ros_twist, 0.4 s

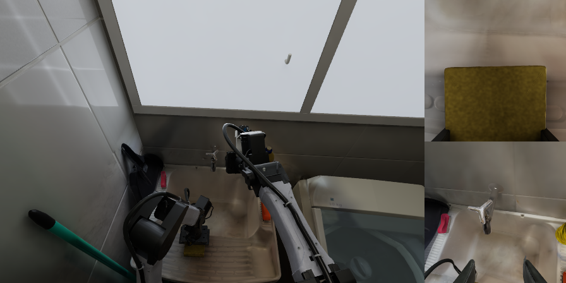R 402 -57 555, 72 27 -63, 21 -96 -18, 42. L 244 76 199, 0 -1 -100, 3 -100 1, 71. Camera -75 -8 1119, 70 4 -71, 6 -100 1

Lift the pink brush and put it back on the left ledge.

right_twist: {linear: {x: 0.000, y: 0.000, z: 0.000}, angular: {x: 0.00, y: 0.00, z: 0.00}}
right_gripper: {position: 0.043}
left_twist: {linear: {x: -0.010, y: 0.127, z: 0.004}, angular: {x: -0.02, y: 0.02, z: -0.04}}
left_gripper: {position: 0.065}
